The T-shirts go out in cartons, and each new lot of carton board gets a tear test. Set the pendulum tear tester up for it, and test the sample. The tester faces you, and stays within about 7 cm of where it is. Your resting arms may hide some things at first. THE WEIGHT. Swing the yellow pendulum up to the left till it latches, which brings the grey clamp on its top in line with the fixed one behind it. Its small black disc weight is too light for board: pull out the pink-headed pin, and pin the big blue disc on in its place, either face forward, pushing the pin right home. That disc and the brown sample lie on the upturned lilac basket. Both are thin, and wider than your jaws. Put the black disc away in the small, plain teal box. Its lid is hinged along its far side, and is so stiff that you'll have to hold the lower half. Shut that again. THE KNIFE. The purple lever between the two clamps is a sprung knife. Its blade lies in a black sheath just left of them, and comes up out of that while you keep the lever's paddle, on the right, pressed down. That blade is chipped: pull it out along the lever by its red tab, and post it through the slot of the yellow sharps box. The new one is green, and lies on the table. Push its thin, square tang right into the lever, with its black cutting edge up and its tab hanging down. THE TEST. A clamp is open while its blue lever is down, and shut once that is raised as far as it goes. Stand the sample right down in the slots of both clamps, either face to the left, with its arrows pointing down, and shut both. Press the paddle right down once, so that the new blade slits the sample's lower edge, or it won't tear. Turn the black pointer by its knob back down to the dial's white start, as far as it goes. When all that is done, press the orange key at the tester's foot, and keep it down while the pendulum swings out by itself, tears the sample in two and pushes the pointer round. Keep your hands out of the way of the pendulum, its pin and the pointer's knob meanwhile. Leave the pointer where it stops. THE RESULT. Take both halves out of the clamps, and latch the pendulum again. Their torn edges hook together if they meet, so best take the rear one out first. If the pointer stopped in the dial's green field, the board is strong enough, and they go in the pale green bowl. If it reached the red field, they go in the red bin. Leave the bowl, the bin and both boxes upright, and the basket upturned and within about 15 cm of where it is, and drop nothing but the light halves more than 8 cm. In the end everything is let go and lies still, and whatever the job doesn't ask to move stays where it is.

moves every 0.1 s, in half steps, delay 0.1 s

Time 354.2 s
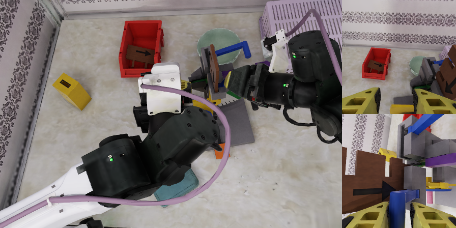C565 R512642327425549544560579512020 L482624318498533594600499502032

R532534496498500496506 L542522495499476508500
R538530475490498493500 L544526499497480512500
R547522455481496489500 L544520503499482510500
R556502440483494491500 L541520507501484510500
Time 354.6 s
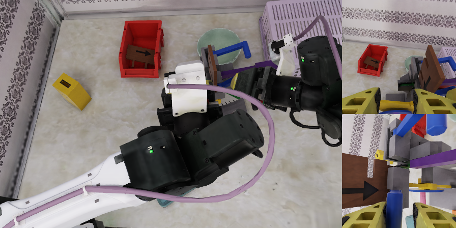C565 R516646327426550545560579512025 L492624317493535593600498509032

R564486432486490493500 L541520511501486510500
R566478432490490497500 L547522517501488510500
R560480436490488497500 L547522519501490510500
R544480441492486499500 L539520517503492510500
